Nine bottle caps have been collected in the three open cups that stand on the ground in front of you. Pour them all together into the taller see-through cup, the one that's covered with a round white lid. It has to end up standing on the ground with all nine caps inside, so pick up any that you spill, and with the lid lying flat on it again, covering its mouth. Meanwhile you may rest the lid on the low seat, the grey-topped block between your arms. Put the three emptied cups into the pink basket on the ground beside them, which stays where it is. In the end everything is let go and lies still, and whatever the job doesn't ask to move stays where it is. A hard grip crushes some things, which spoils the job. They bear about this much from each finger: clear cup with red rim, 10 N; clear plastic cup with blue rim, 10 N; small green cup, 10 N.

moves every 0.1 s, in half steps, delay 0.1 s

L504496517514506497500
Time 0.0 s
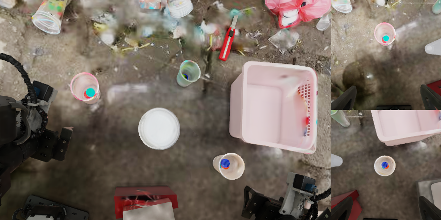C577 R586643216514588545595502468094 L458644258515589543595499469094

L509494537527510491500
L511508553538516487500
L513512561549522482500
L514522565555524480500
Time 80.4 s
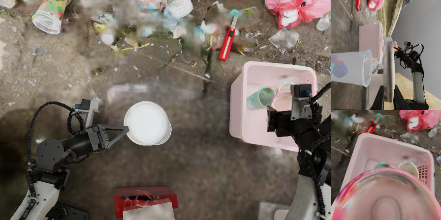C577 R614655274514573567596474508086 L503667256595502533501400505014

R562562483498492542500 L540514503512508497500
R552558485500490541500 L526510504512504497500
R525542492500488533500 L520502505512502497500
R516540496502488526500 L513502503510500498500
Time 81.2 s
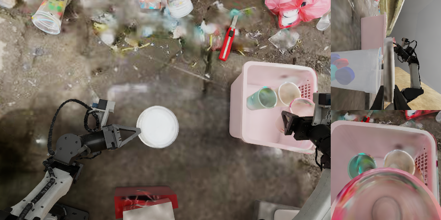C577 R632667272501574567600494505086 L510674256597502526501400505014

R509530502503492514500 L503512497502500500500
R499524504503492512500 L503512495
R495522503503490512500 L503514495
R495528503503492512500 L502514493
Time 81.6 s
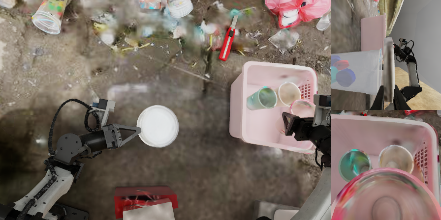C577 R635670272500575566600496504086 L510674257596502526501400504014

R495534503501492514500 L502514493
R494540501501492514500 L501514494499500502500
R494538501501492514500 L502512493
R494536501501492514500 L502512493
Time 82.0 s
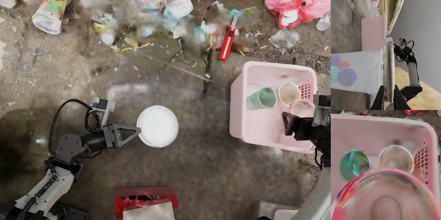C577 R635671272500575566600496504086 L510675256596502526501400504014

R494526501503492512500 L502512493
R497524503503492512500 L502512493
R494524501503492512500 L502512493
R494524501503492512500 L502512493
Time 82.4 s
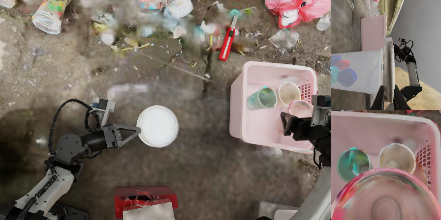C577 R635672272500575566600497504086 L510675256597502526501400504014

R494524501503492512500 L501512496
R494524501503492512500 L500508498
R494524501503492512500 L500506500
R494524501503492512500 L500504502
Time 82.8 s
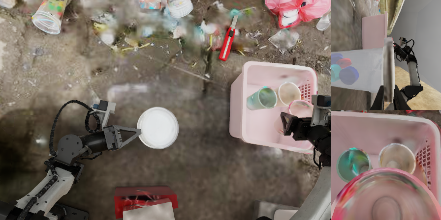C577 R635672272500575566600497504086 L510676256597502526501400504014

R494524501503492512500 L500504502
R494522499503492512500 L500504502
R494522499501492512500 L500504502
R496522499501492512500 L500504500
R496522501500494510500 L500504500
